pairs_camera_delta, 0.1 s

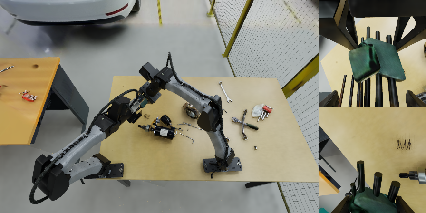R -81 -42 915, -44 37 82, 72 69 7, 54. L -130 -1 886, 30 -32 90, 70 72 3, 79. Camera 957, 1 -52 -86

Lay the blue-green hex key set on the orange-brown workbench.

R: position x=+0 y=+0 z=+0 grip=-41 | L: rotation rx=+0.1 ry=-0.1 rz=+0.0 grip=-40
